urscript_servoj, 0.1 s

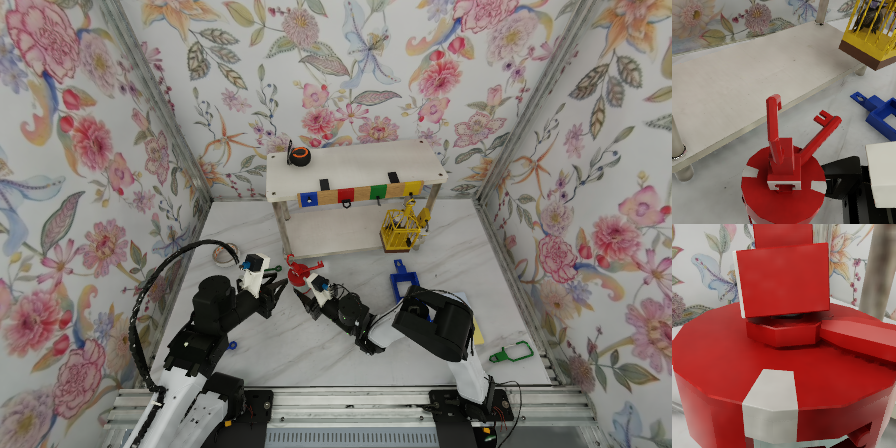R joints 60 120 47 73 10 -1, 284 131 126, 64 77 -2, 77 -64 1, 51. L joints -14 35 33 -20 22 0, 241 181 235, 75 -57 -34, -56 -82 14, 35. Camera -110 31 878, 64 1 -77, 0 -100 -1
servoj([1.0483, 2.0935, 0.8150, 1.2662, 0.1730, -0.0196]) # right
rq_move(114) # right
servoj([-0.2528, 0.6111, 0.5710, -0.3420, 0.3763, -0.0064]) # left
rq_move(158) # left

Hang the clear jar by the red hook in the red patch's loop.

servoj([1.0433, 2.0920, 0.8153, 1.2558, 0.1610, -0.0224]) # right
rq_move(224) # right
servoj([-0.2510, 0.6625, 0.5878, -0.3130, 0.3906, -0.0131]) # left
rq_move(156) # left
